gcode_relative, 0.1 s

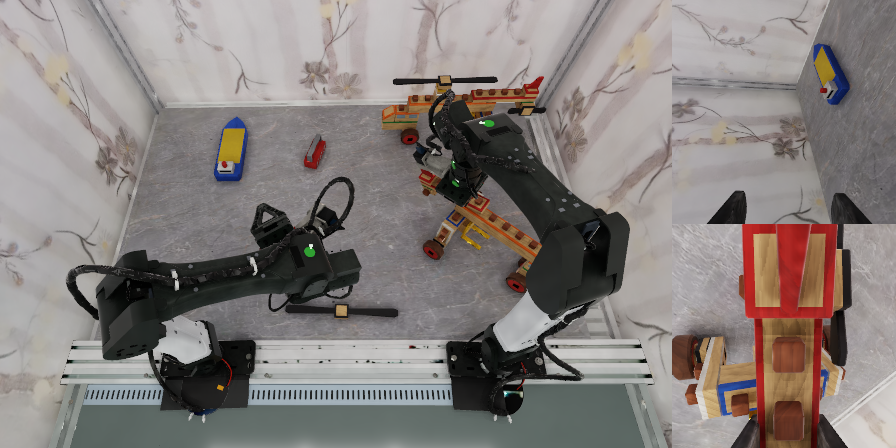R 326 -240 160, 19 -18 -97, 74 -61 26, 31. L 229 159 230, 87 43 -25, -17 -22 -96, 49. Camera -127 9 879, 47 2 -88, 1 -100 -2

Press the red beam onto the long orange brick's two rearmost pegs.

T1 G91 G1 X0.1 Y-0.7 Z-0.7 A0.2 B0.0 C0.2 S0.0
T2 G91 G1 X0.0 Y0.0 Z0.0 A0.0 B0.0 C0.0 S49.2
